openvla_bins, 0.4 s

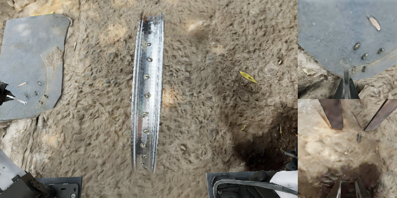R 536 274 735, 31 76 57, -76 56 -34, 22. L -615 -8 939, 15 21 97, 39 -91 14, 7. Camera 870, 1 -33 -94

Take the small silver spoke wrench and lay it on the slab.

134 149 140 120 139 131 64 116 131 150 129 117 123 0
